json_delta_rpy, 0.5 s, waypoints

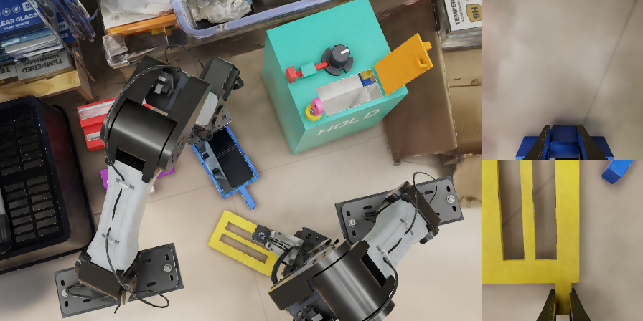R -24 -67 22, 23 19 -95, 77 -64 5, 14. L 277 52 19, 14 4 -99, 31 -95 0, 27. Camera -8 36 1157, 16 -4 -99, -23 -97 0

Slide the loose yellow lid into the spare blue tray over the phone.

{"right": {"position": {"x": -12.0, "y": -9.5, "z": 6.6}, "rotation": {"roll": 4.4, "pitch": 0.0, "yaw": -25.5}, "grip": 0.00}, "left": {"position": {"x": 0.3, "y": -0.1, "z": 0.6}, "rotation": {"roll": 0.0, "pitch": 0.1, "yaw": 0.0}, "grip": 0.00}}
